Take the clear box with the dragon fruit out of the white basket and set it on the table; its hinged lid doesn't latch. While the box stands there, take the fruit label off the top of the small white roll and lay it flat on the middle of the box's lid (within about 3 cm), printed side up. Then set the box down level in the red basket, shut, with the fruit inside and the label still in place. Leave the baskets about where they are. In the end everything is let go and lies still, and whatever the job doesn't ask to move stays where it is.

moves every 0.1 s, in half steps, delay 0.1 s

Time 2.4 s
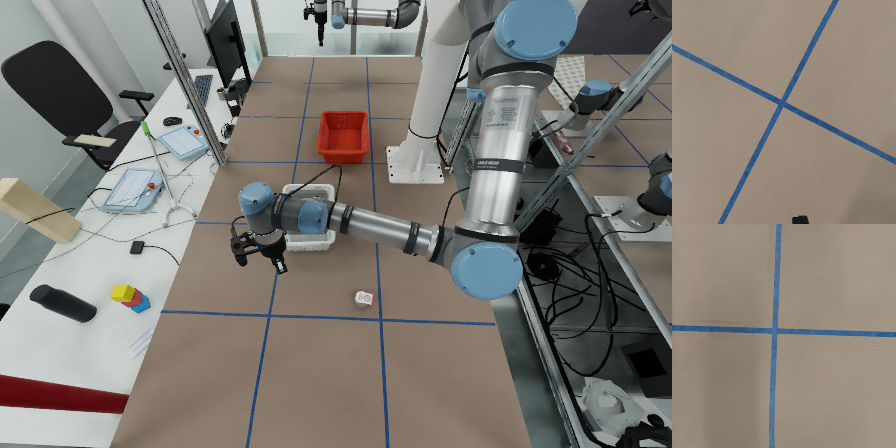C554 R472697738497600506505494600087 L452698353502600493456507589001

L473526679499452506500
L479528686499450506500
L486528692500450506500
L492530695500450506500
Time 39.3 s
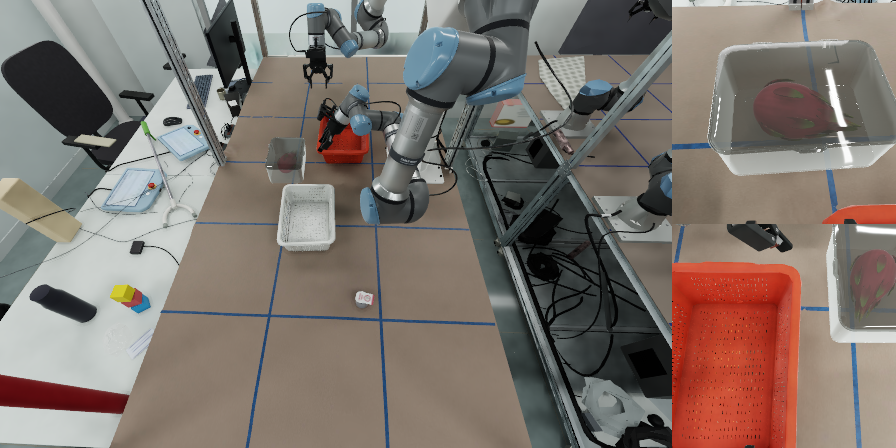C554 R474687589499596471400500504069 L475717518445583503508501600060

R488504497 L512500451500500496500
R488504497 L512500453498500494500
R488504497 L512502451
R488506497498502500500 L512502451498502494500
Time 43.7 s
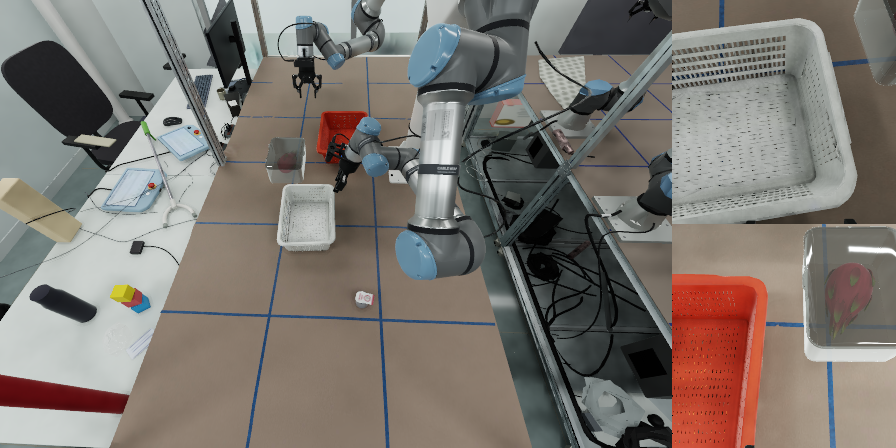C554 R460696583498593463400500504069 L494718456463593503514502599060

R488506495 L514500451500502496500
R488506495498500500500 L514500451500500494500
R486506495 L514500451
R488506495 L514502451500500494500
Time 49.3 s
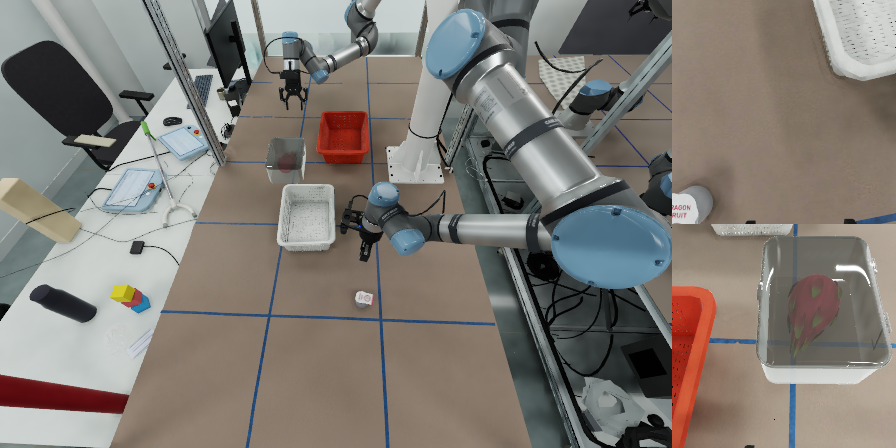C554 R442708576498589454400500504069 L519719377489599502522501598060

R488506495 L516502449
R488506495 L516502449500502496500
R488506495 L516502449500502496500
R488506497496500500500 L516502447500502494500
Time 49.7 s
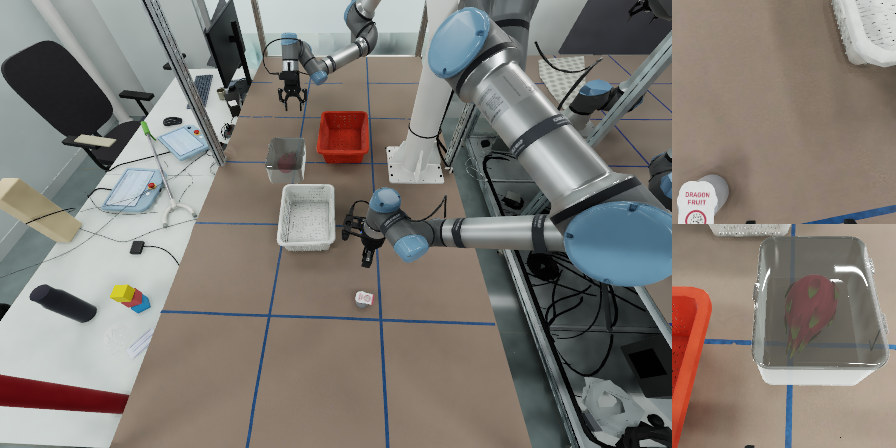C554 R441709576498589454400500504069 L520719372490600502522501597060

R488504497 L514502449
R488504497 L516502449
R488504497 L516502449498500494500
R488504497 L516502449
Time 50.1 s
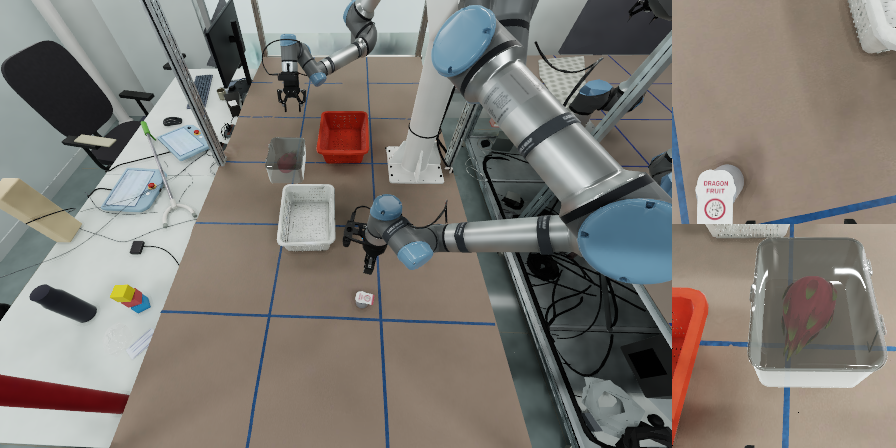C554 R440710575498588453400500504069 L522719366492600502523500597060

R486504497 L516502449
R486506497 L516502447498502494500
R486506495498500500500 L516502449
R488504497 L516502449
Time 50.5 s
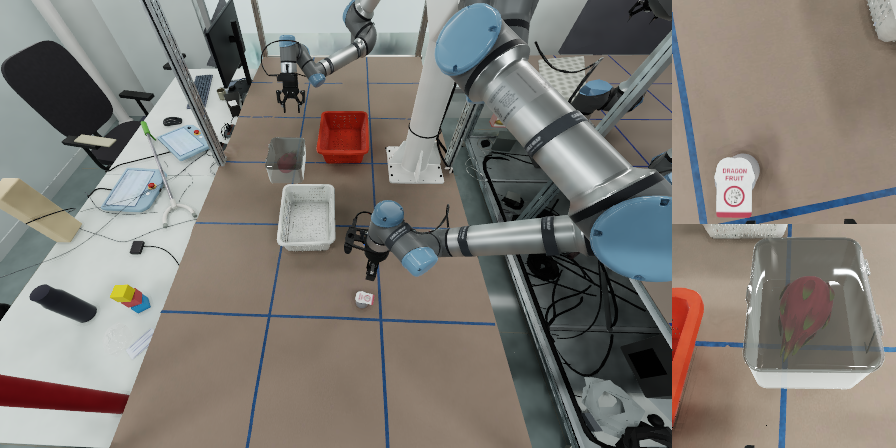C554 R438711575498588452400500504069 L524719360494600501524500597060

R488504497 L514502455
R490502497 L514502457500500496500
R490502497 L513502461
R490502497498502500500 L513502463
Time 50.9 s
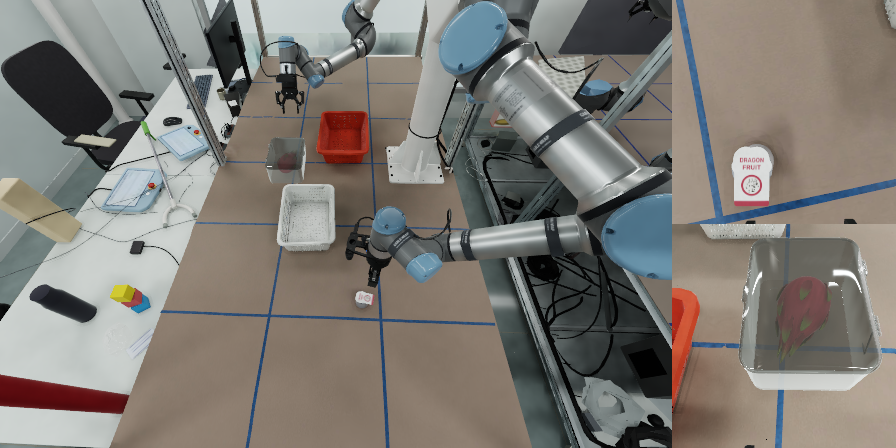C554 R437712574498588452400500504069 L525719355496600501524500597060

R490502499 L511502465500500496500
R492502499 L509502467
R492502499 L510502471
R492502499 L510502471498500496500
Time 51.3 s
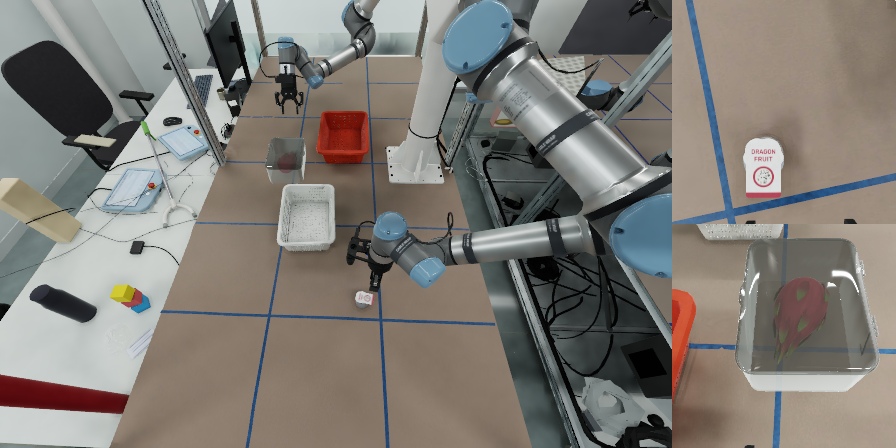C554 R436712574498587451400500504069 L526720352497600501525500597060

R494502499 L508502475
R494500499 L508502475
R494500499 L508502477
R494500499 L506502481
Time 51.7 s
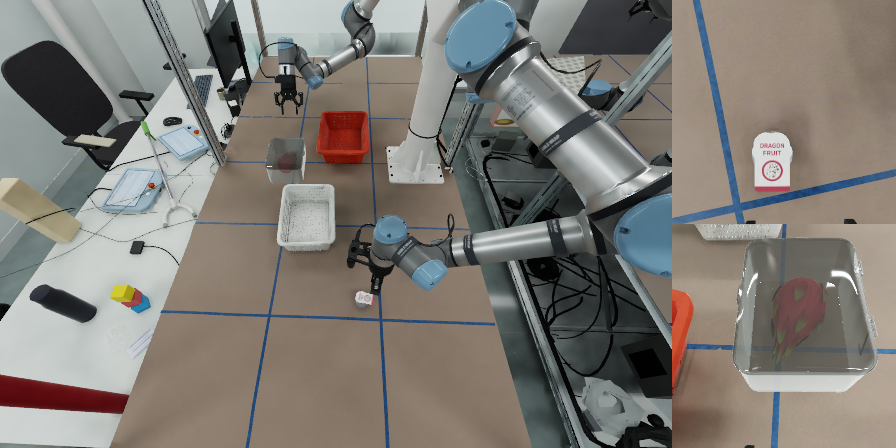C554 R436713574498587451400500505069 L527720349498600501525500597060

R494500499 L507502483
R496500500 L507500483
R496500500498500500500 L505500486
L505500486
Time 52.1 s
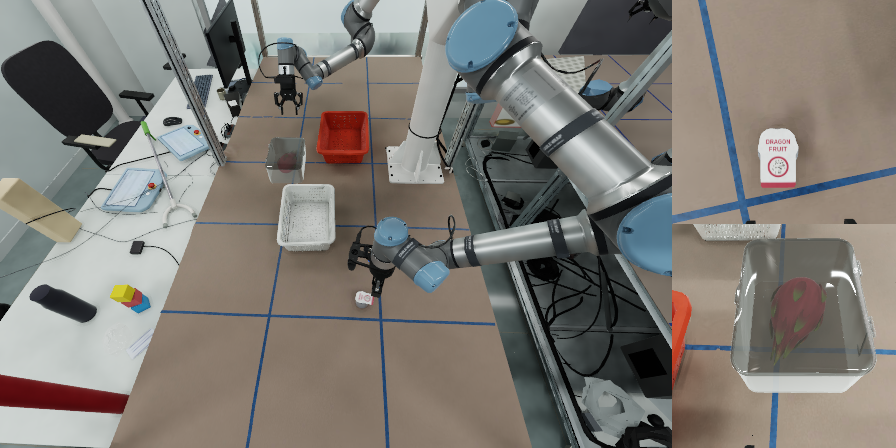C554 R435713573498587451400500505069 L528720347498600500525500597060

L505502486500500498500
R498500500 L505502486
L505502488
L505502488
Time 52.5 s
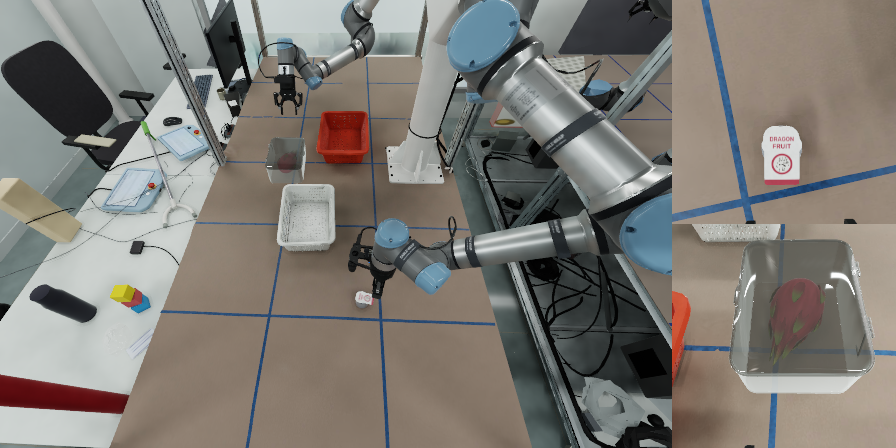C554 R435713574498587450400500505069 L528720346499600500525500597060

R498500500 L503502488
R498502498 L503502488
L503502488
L503502488
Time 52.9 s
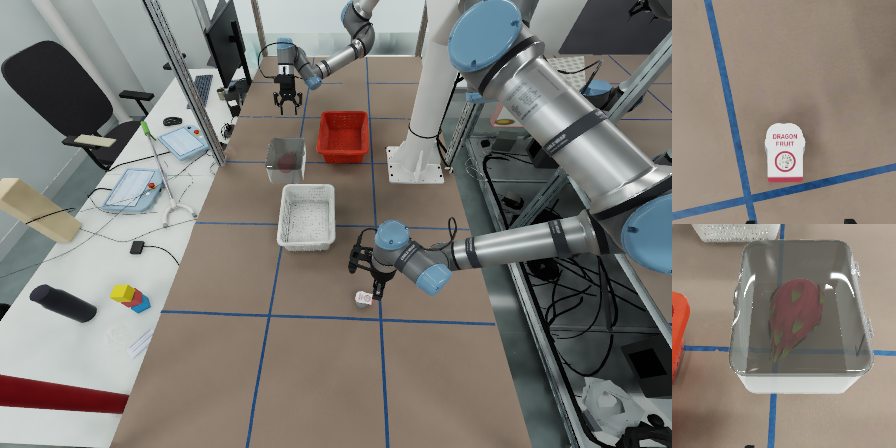C554 R435713574498587450400500505069 L529720345499600500525500597060

L503500488500500498500
L503500490
L503500492
L503502494
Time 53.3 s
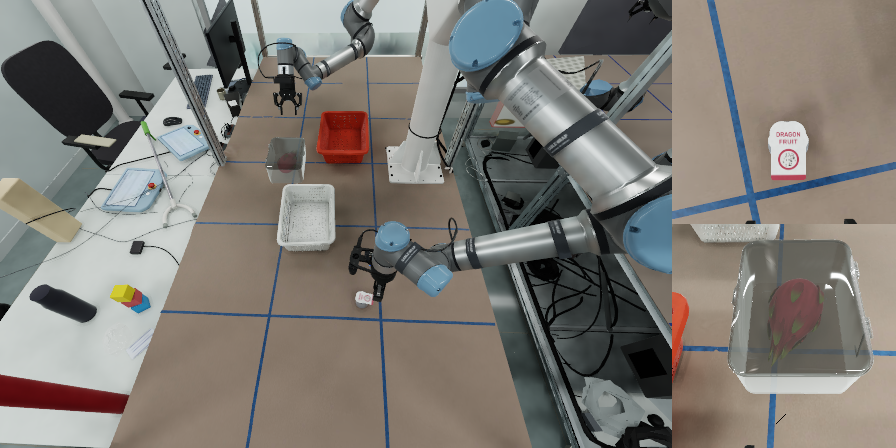C554 R434713573498587450400500505069 L529720344499600501525500597060

L502502496
L502502496
hold
hold
hold
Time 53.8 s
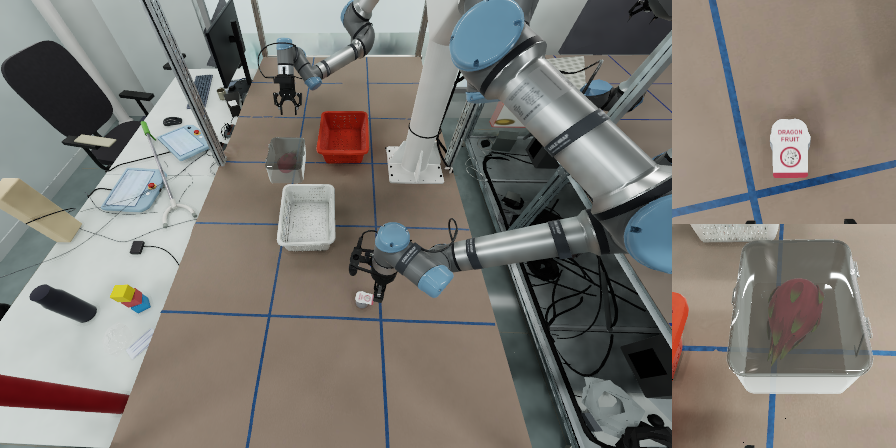C554 R434713573498587450400500505069 L529720344500600500525500597060

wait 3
L496512500
L492522503
L488534503
L490532503
L488536503
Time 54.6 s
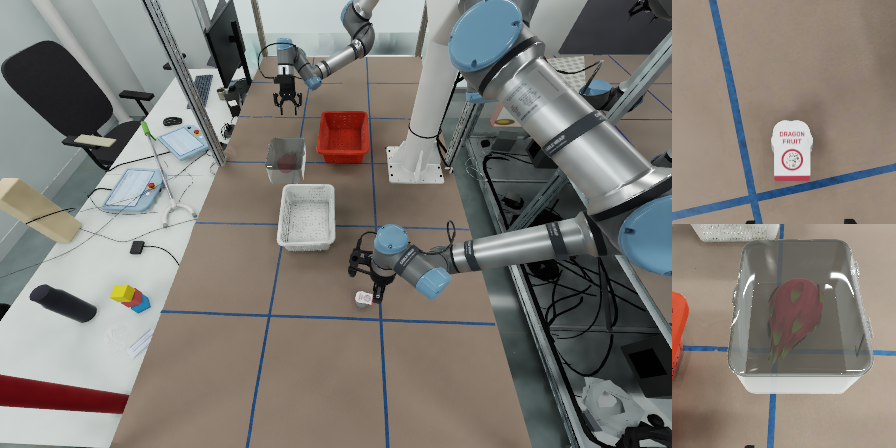C554 R434713573498587450400500505069 L528722343500600500525500597060

L488538503
L488542503500498500500
L486546503
L486546503
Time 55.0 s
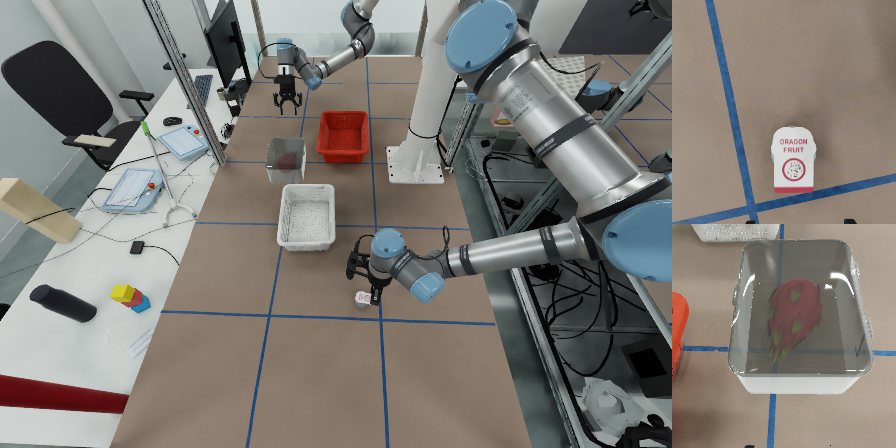C554 R434713573498587450400500505069 L527727344500600500525500597060

L488538503
L490538503
L490536503
L492534503
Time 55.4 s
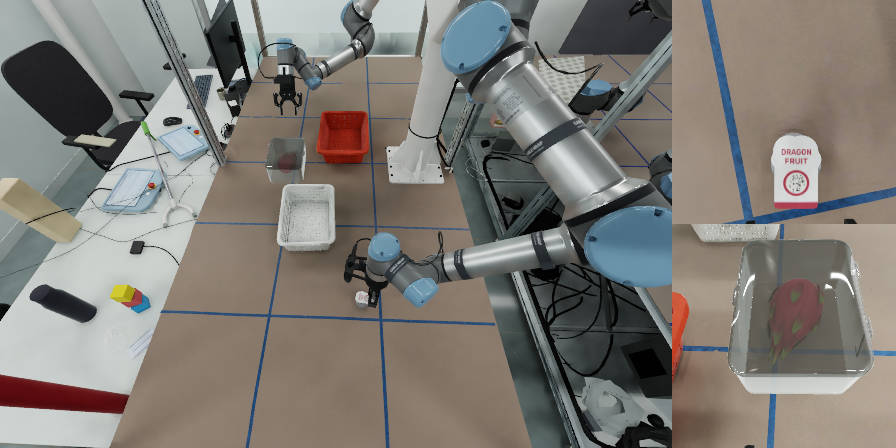C554 R434713573498587450400500505069 L526732344500600500524500597060

L492534503
L492530503
L494528502500498500500
L494526502
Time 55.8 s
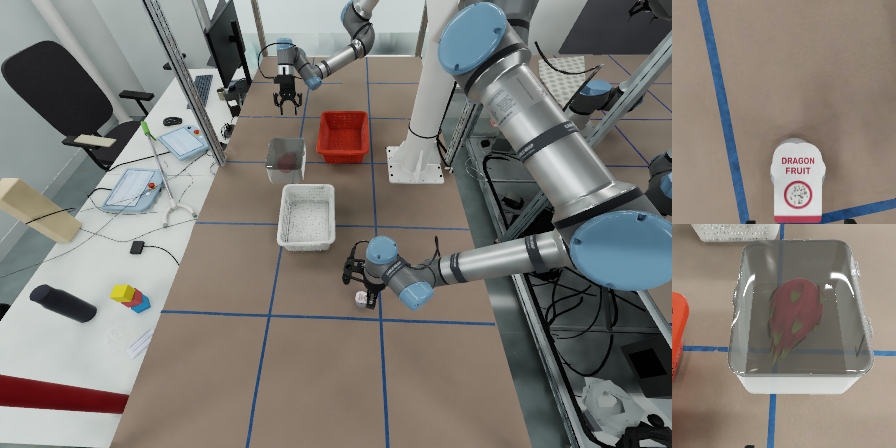C554 R435713573498587450400500505069 L525736344500600500524500597060

L494524502
L496518502
L496516502
L498514502
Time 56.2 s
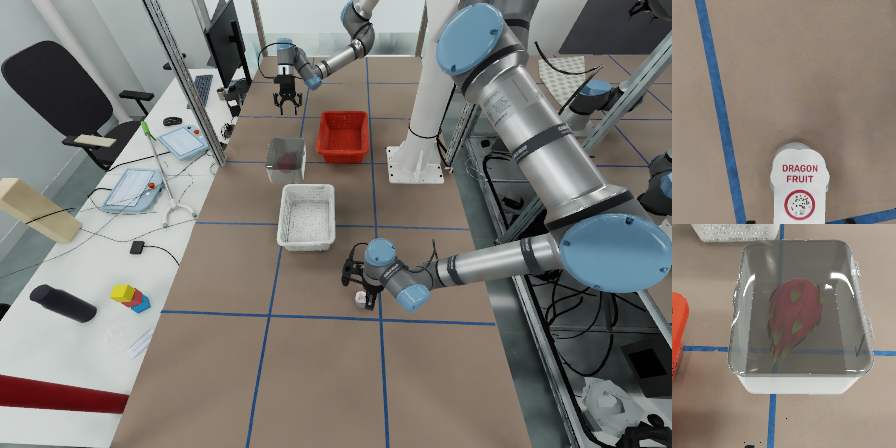C554 R435713573498587450400500505069 L524738344500600500523500597060

L498514502
L500514502
L500514502
L500514502
